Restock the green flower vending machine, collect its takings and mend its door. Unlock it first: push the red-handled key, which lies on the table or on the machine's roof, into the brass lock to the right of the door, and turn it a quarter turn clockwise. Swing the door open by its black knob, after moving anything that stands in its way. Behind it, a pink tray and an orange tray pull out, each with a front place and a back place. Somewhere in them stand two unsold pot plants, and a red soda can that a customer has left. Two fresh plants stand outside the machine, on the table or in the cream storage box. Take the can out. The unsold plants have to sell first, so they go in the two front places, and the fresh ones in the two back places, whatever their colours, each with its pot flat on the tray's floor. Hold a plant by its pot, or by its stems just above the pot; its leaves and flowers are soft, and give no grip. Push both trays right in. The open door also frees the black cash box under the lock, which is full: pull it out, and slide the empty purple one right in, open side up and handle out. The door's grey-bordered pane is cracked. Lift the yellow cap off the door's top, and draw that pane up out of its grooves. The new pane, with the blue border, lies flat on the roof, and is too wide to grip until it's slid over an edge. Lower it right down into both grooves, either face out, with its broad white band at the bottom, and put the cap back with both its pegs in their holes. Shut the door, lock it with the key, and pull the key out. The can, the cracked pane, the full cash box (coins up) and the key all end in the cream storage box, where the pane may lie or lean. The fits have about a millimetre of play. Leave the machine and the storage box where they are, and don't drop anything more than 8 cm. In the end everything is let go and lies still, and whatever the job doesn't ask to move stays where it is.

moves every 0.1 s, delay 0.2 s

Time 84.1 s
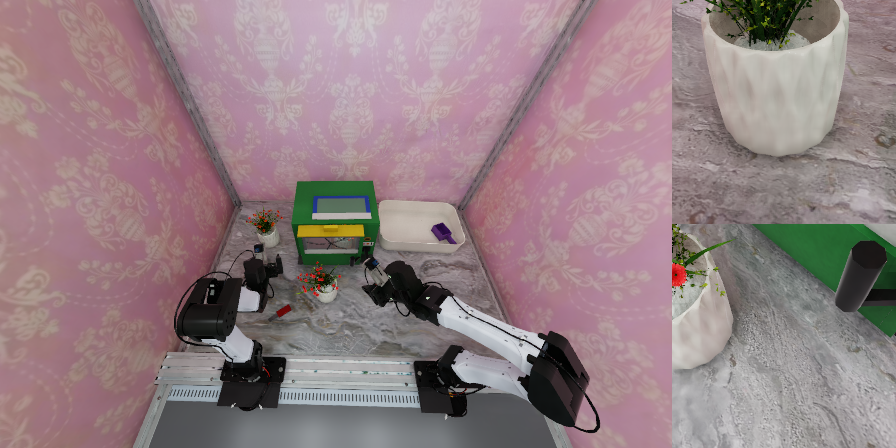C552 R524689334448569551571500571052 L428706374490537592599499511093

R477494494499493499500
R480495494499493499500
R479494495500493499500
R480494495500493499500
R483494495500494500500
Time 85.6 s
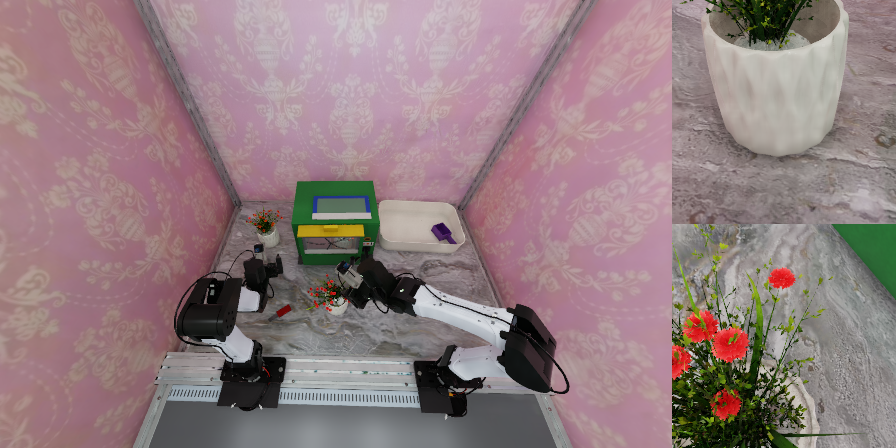C552 R506688330444573539557500582052 L428706374490537592599499511093

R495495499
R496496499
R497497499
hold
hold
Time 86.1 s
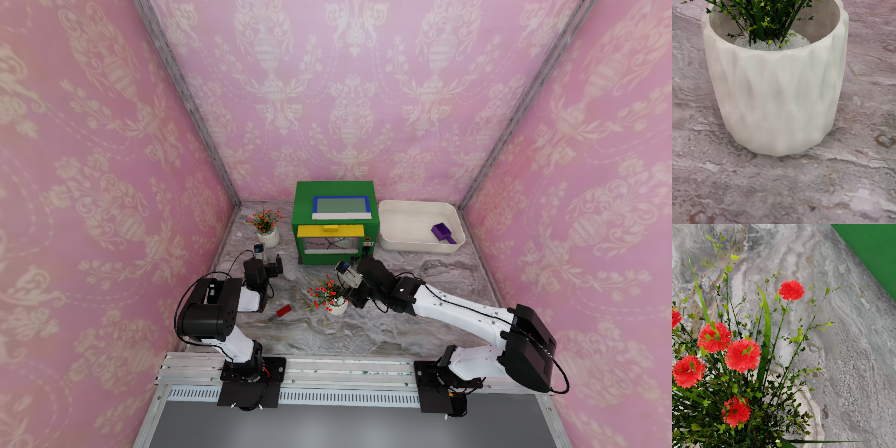C552 R505687330442572538555500583052 L428706374490537592599499511093

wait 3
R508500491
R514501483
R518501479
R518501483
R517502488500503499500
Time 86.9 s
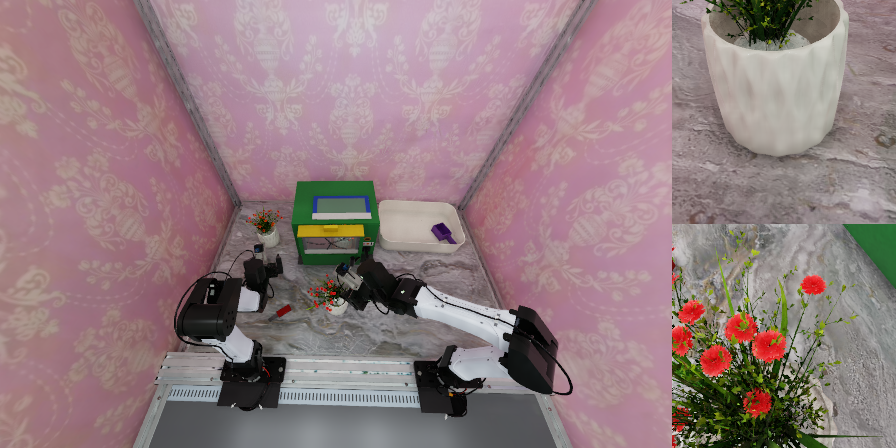C552 R505687326441572537553501585052 L428706374490537592599499511093

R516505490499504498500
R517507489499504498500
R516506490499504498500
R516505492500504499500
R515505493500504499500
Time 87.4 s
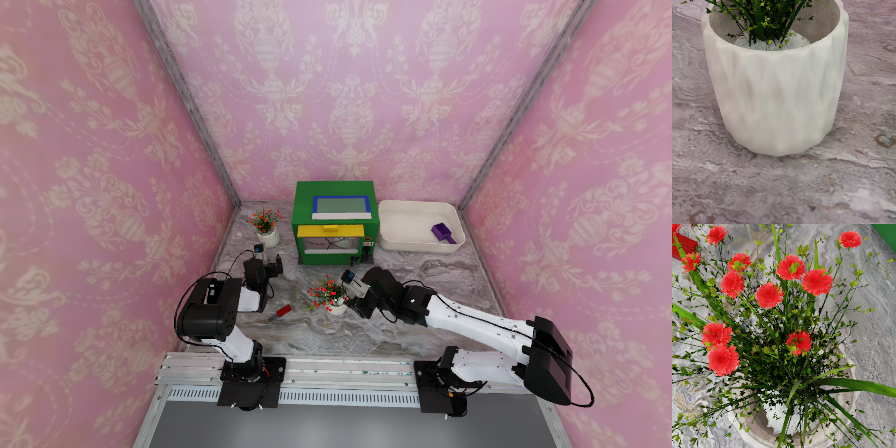C552 R508686321440572536552501585052 L428706374490537592599499511093

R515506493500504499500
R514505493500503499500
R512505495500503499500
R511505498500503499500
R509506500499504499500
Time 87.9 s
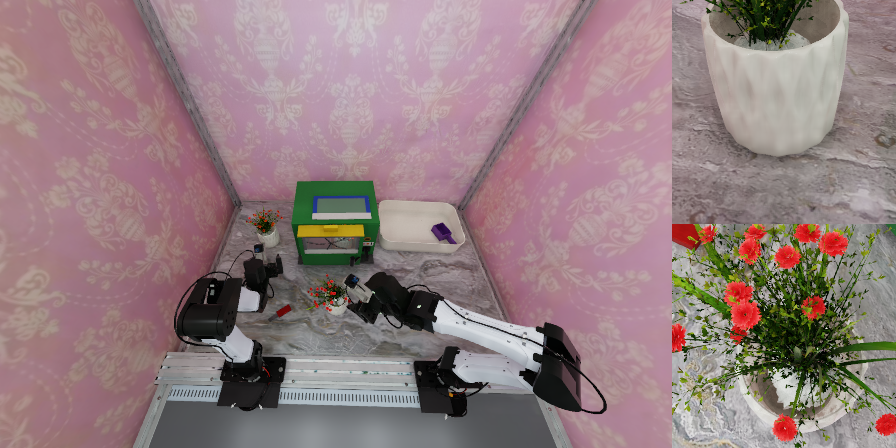C552 R511686318440571536552501585052 L428706374490537592599499511093

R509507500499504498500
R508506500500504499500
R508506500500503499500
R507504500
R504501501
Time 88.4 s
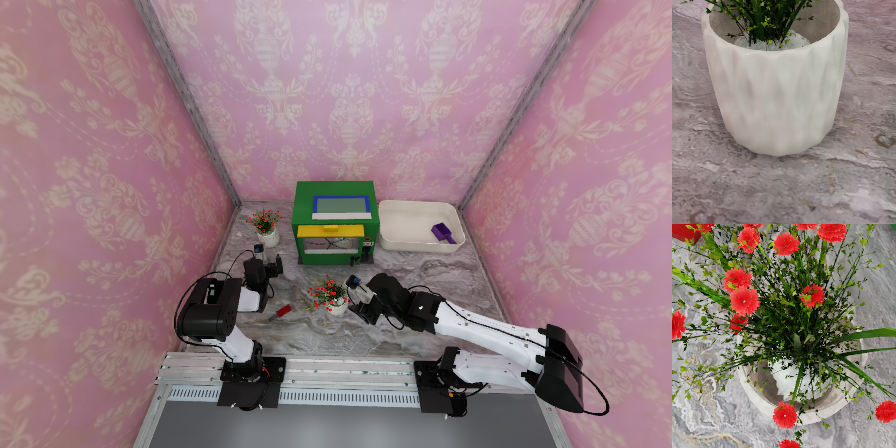C552 R512686317441572536553501585052 L428706374490537592599499511093

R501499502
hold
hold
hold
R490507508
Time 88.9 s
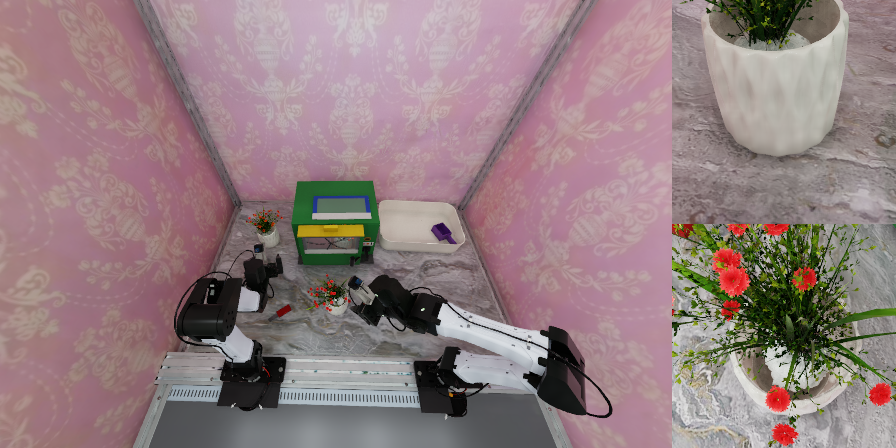C552 R513687317442572537554501584052 L428706374490537592599499511093

R480514514
R472518519
R471514520
R473501519503500504500
R473492519504500506500
R475491517504500506500
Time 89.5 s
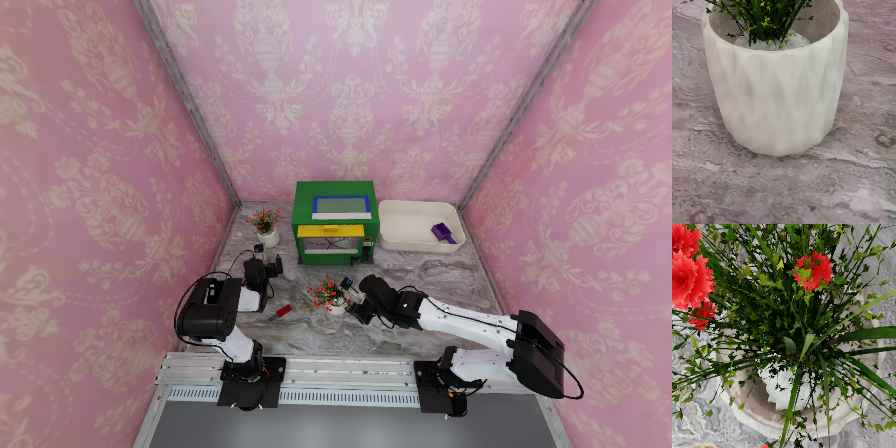C552 R509697320446576535554501584052 L428706374490537592599499511093

R478494515503499505500
R483495511502499503500
R485495511502499503500
R485494511502500503500
R484496511502500503500
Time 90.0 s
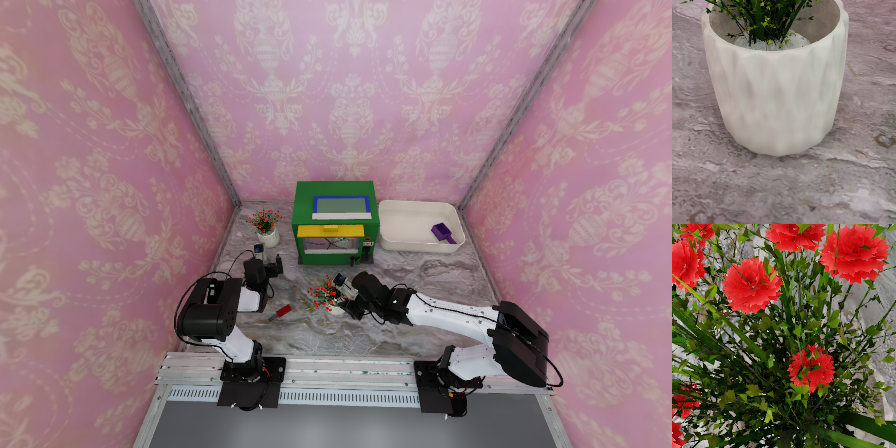C552 R504698324444575536555501584052 L428706374490537592599499511093

R484497510502500503500
R484497510502499503500
R487495508502499503500
R488493507502499503500
R490493506502499503500
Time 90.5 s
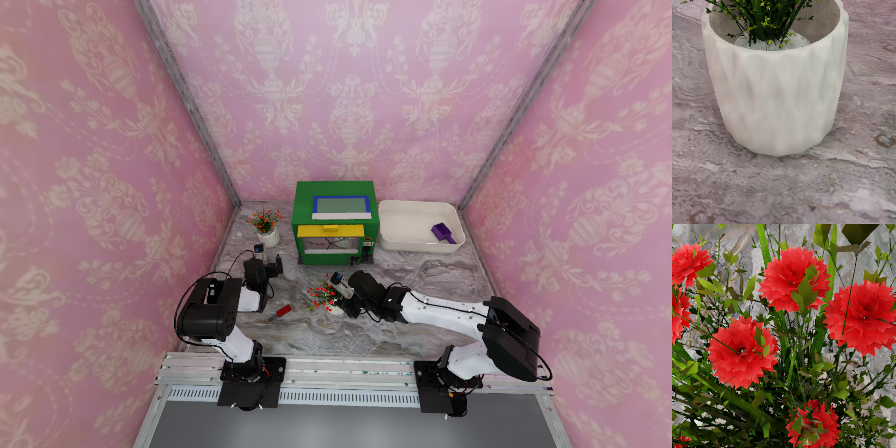C552 R501699325444574536555501584052 L428706374490537592599499511093

R491493506
R491494506
R492494505
R493495505
R496497503
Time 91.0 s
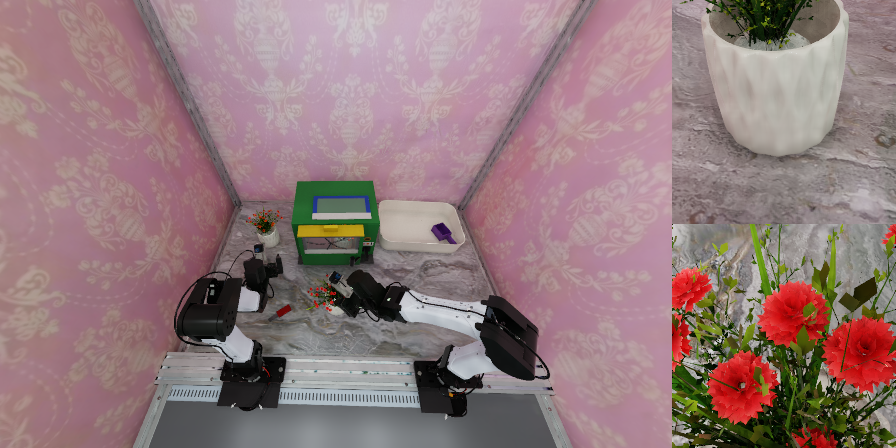C552 R500699326443573537555501584052 L428706374490537592599499511093

R498499502
hold
hold
hold
hold
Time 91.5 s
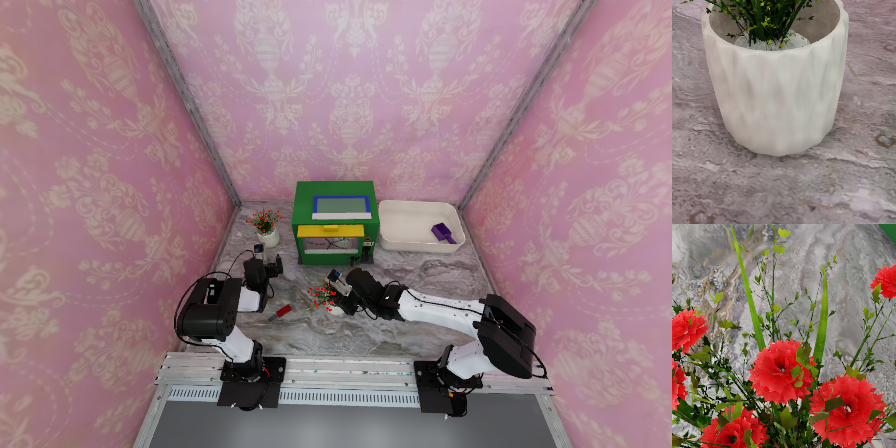C552 R498698328442572538555500584052 L428706374490537592599499511093

R500500499499500500460
R500500499499500500460
R500500499499500500474
R501501499499500499489
R501501499499500499489
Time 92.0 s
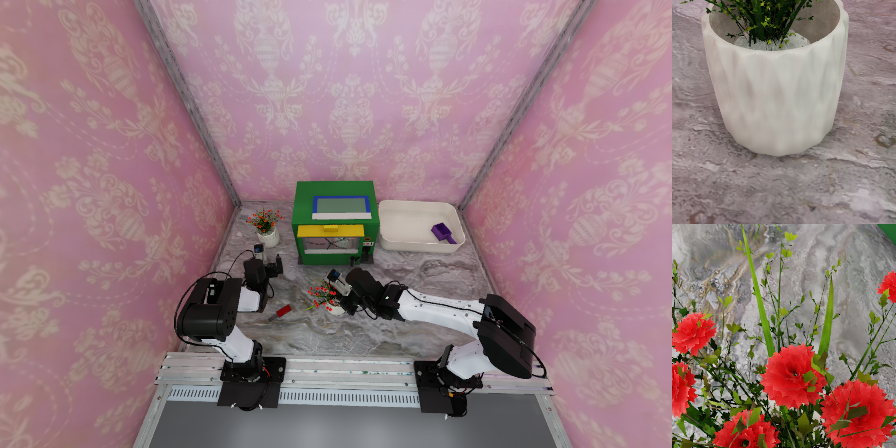C552 R498697328441572538554500584019 L428706374490537592599499511093

R501501499499500499489
R501487499
R501473499
R513462501500502500490
R523452504502505503490
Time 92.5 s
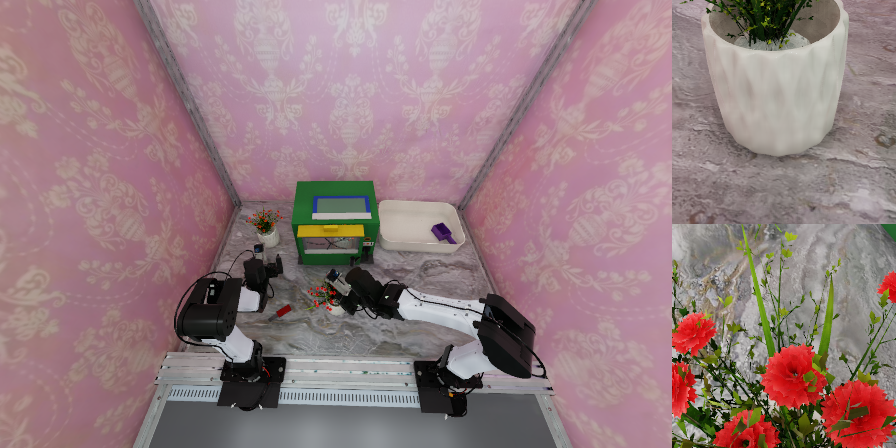C552 R498697328442573537554500584019 L428706374490537592599499511093

R535455507504507505490
R540462508504508506490
R542474508504508505490
R533488503502506503490
R534495500502505501490
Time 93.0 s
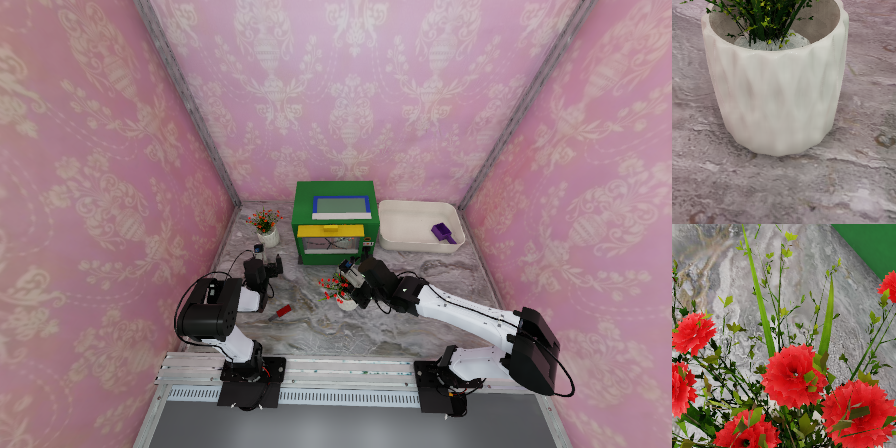C552 R510686330446574541561501579019 L428706374490537592599499511093

R535493501502505502490
R541489504503506503490
R531486504504505503490
R529488504505504503490
R531492504504504503490
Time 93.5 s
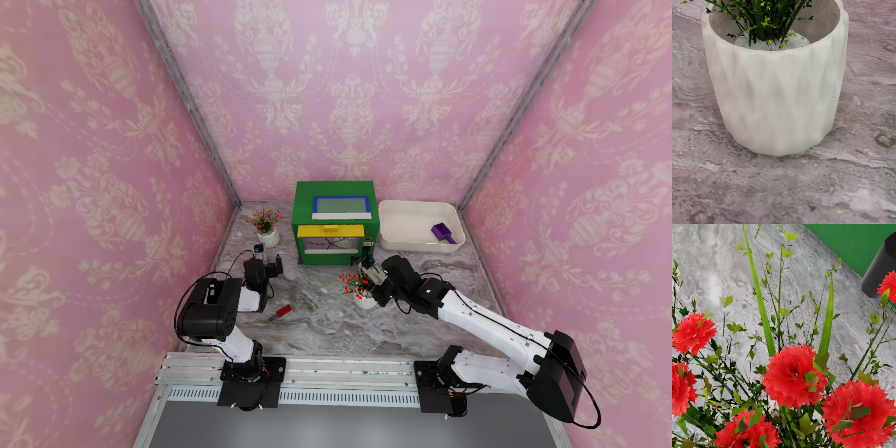C552 R526685331452575545570501572019 L428706374490537592599499511093

R539494505503505503490
R531492505504504502490
R528492506504503502490
R529494507504502502490
R535495509504504503490
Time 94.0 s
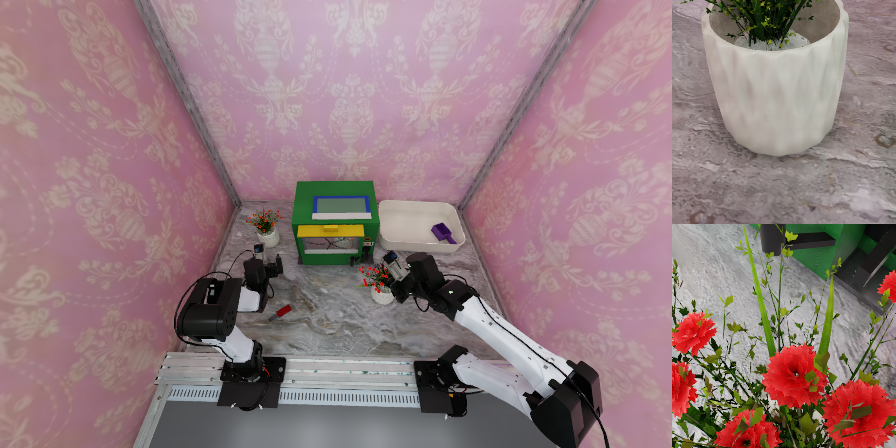C552 R541683334457575551577501563019 L428706374490537592599499511093

R528495507504503502490
R524495507505501502490
R525495509504501502490
R532496513505503503490
R525496510505502502490
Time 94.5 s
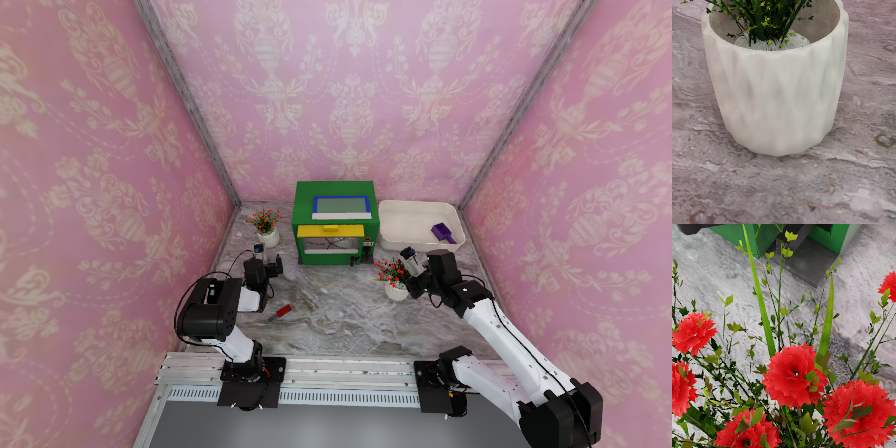C552 R555684338462575555583501555019 L428706374490537592599499511093

R522497512505501502490
R522499514504501502490
R528500518504502502490
R522497517505501501490
R521493519507501501490
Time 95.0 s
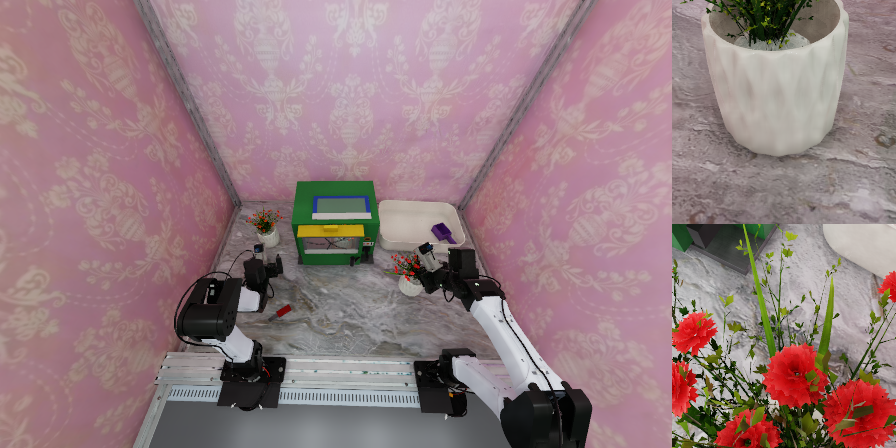C552 R570685342468575558589503546019 L428706374490537592599499511093

R522489524509501501490
R529487529509503501490
R524485527510502500490
R521488526511501500490
R518491524511501500490
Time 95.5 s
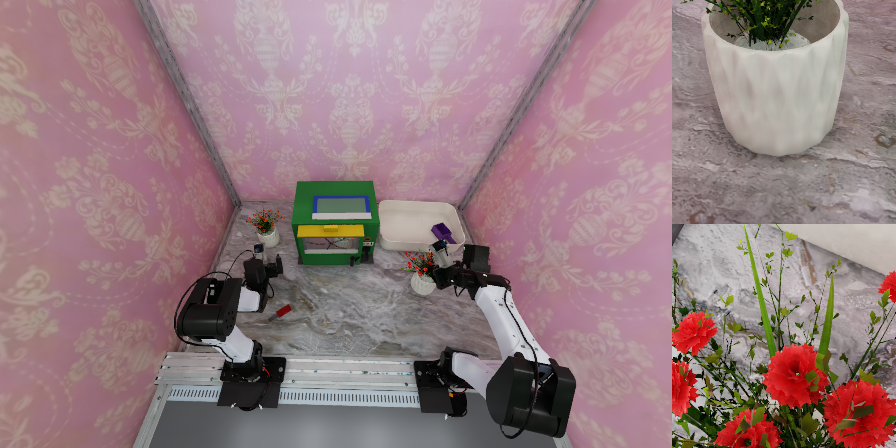C552 R584690347474577558593505536019 L428706374490537592599499511093

R520495524509501501490
R514493520509500500490
R505495516509498500490
R499495514510497500490
R497499512509496500490
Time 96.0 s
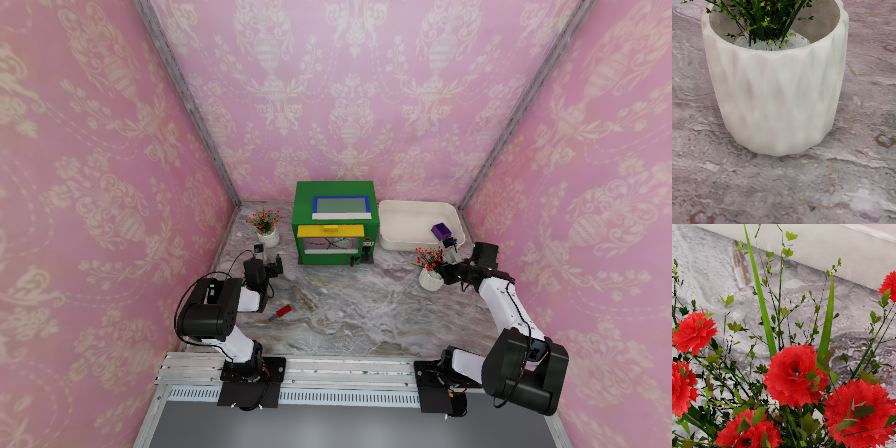C552 R592693352478577560595505530019 L428706374490537592599499511093

R496505508507497500490
R496506505506497501490
R496504504506497501490
R496502506506497500490
R496501506507497500490
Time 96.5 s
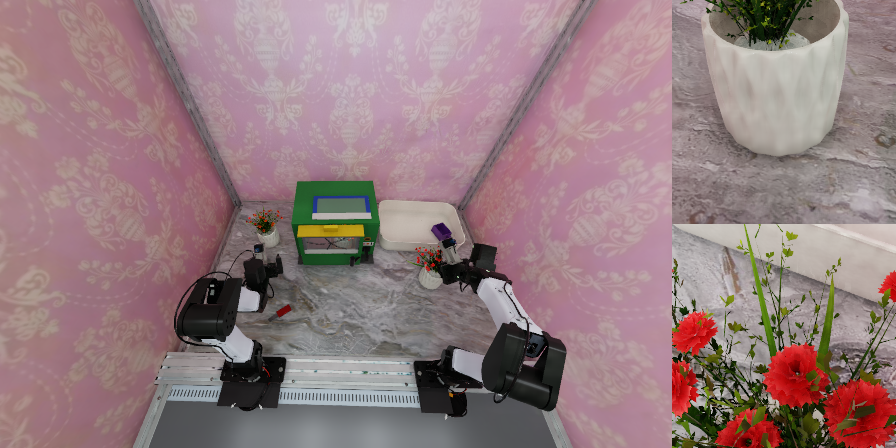C552 R593696354478575562595503530019 L428706374490537592599499511093

R496503505506497500490
R496502504506497501490
R495501503504497501490
R495501501503498501490
R495501501503498501490
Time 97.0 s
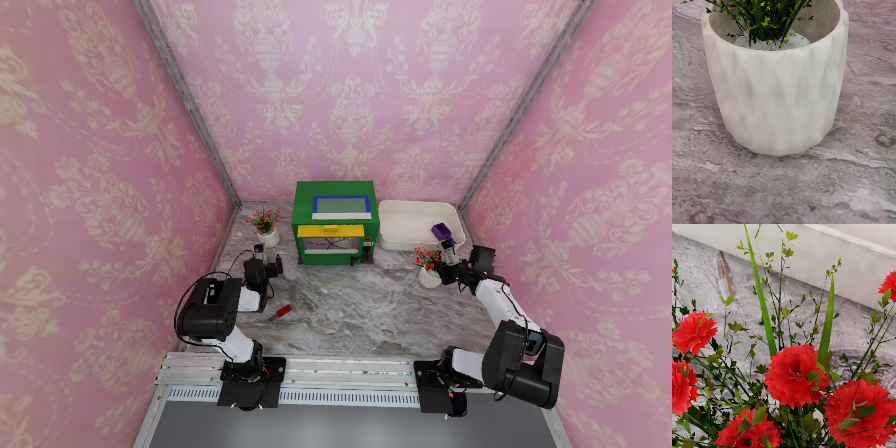C552 R593697355478574564595501531019 L428706374490537592599499511093

R495501500503498501490
R495501500502498501490
R495501499
R496500499
R497500499
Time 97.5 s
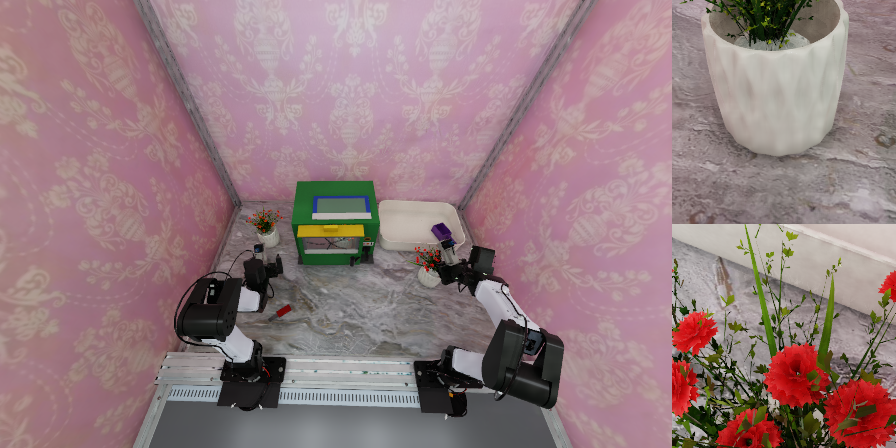C552 R593697355478572566595500531019 L428706374490537592599499511093

R497500498
R497500498
R498500498
R499500498
R499500498
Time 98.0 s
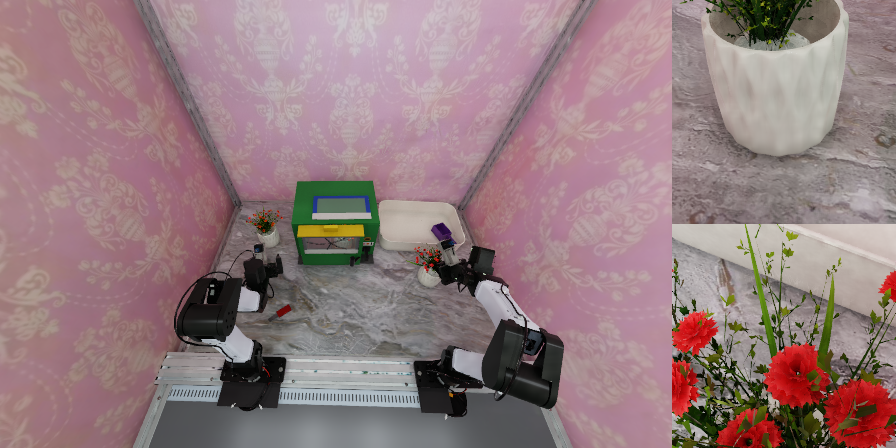C552 R593697356478572566595500532019 L428706374490537592599499511093

R498500498
R498500498
R499500499
R500500499
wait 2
R499500499500500500532
R499500499500500500532
R501501500500501500523
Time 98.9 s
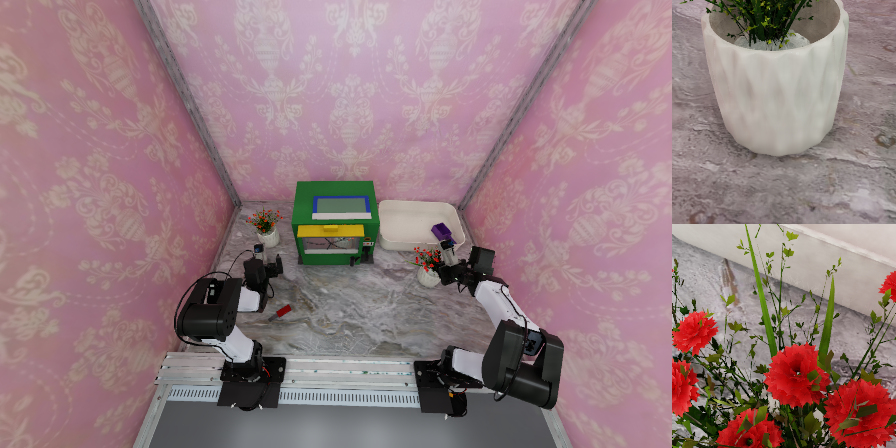C552 R593697355477572566595501532019 L428706374490537592599499511093

R503503499
R503504499
R503503500
R503502501
R503501501
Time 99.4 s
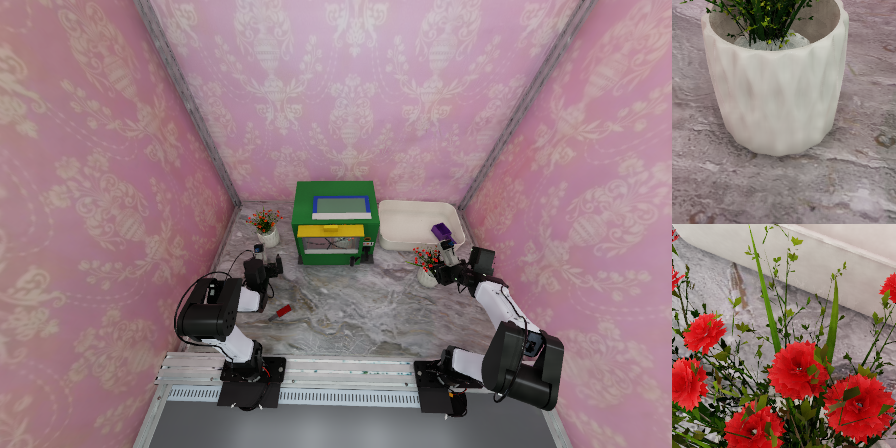C552 R592697355475571566594502533050 L428706374490537592599499511093

R503501501
R503501501
R502501501 L496486496499500500493
L492472492497500499493
L492472493498500499495
R506492488 L492469493497501499492
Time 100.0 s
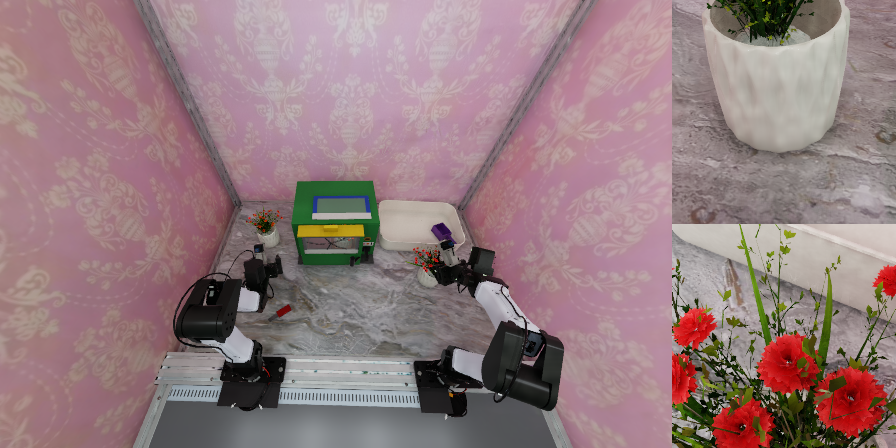C552 R592697355476571566595501532050 L428706373490538592599500511090

R510484475 L493477491492502499492
R513477463 L491473486490502499489
R510474457499497501500 L490463486492502500493
R492478456498491502500 L492467486491503499489
R476480458497486503500 L493475485489503499492
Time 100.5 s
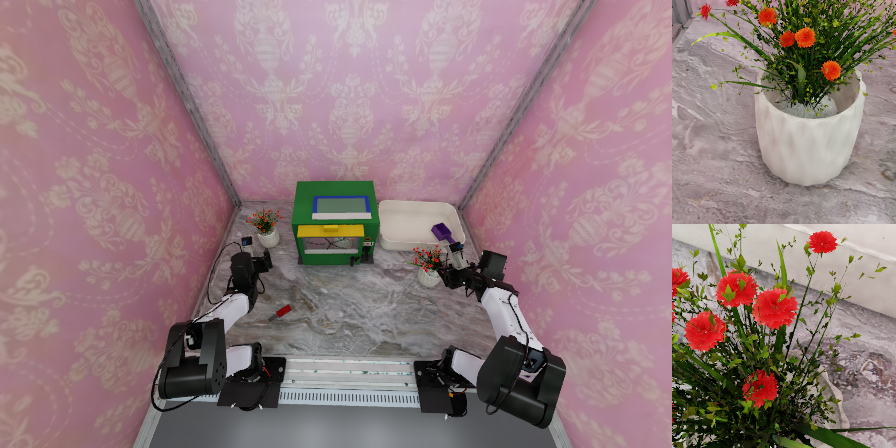C552 R598692349482571568596498528050 L423688370489537592599498513074

R469482466499484503500 L496486487489503499495
R462485474499483504500 L498487487490503499493
R455489479499482504500 L498485488492503499493
R449491482499481504500 L496478489494503499500
R458491486500485503500 L497479492496502500500
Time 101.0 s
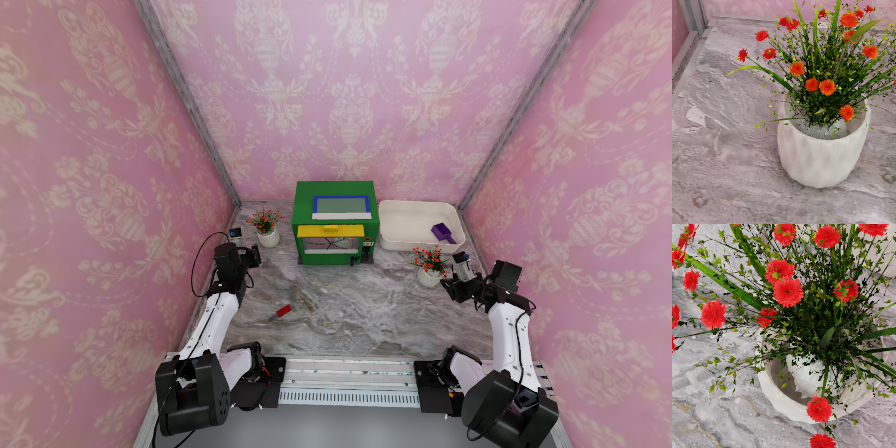C552 R594687337476572566593499536050 L419677367489543590599498513061

R460493486500487503500 L497477492496502500492
R460495485499487504500 L497477491496503500492
R454497483498486503500 L495473490496502500500
R466499485497490503500 L497476492498502500500
R468501486497491502500 L501485494499503500500
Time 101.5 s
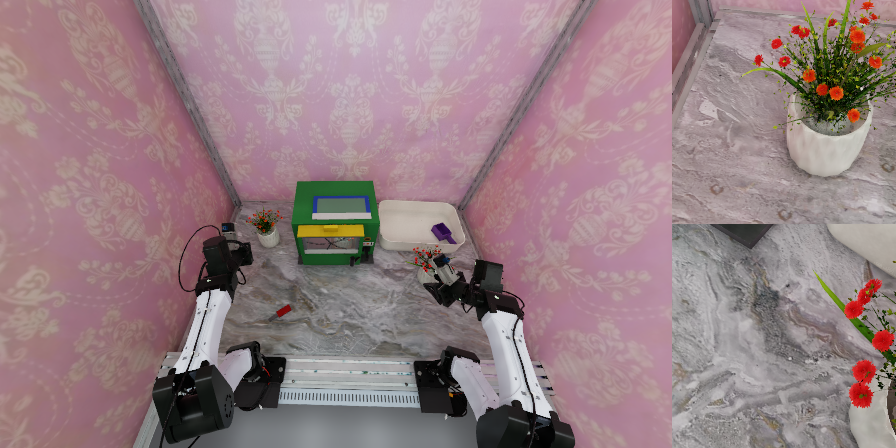C552 R574683332460570559582498558050 L416669364490549587599497513050

R467502487497491501500 L502494496498503500500
R459502486498488501500 L502496497
R469500490499491501500 L501494499
R471500494500492501500 L501492500
R468500496500491501500 L500491501
